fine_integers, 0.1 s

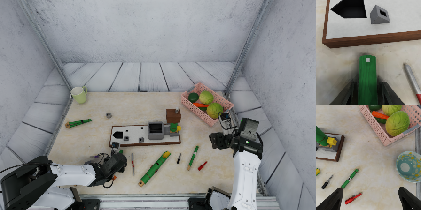R 259 -355 201, 66 12 -74, 17 -98 0, 82. L 230 148 14, 69 -5 -72, -7 -100 0, 45. Camera -127 -64 881, 65 0 -76, -1 -100 0
25867,-35467,20107,-28652,-2503,-10954,8241,23041,14795,1364,28838,-1023,11624,4510

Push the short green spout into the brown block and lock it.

25867,-35467,20107,-28660,-2500,-10952,8238,23084,14782,1362,28831,-1042,11637,4562
